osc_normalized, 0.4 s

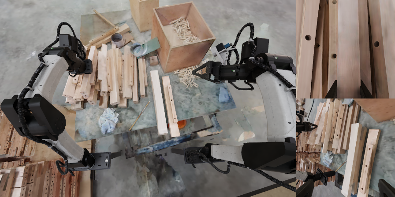R 335 -234 274, 35 71 -62, 20 -70 -69, 94. L 470 311 130, 35 1 -94, 6 -100 1, 28. Camera 57 12 735, 36 -4 -93, -5 -100 2

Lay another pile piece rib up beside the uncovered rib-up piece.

[0.018, 0.172, 0.030, -0.002, 0.032, -0.014, -1.00, -0.107, -0.026, 0.206, -0.077, 0.007, 0.010, 1.00]
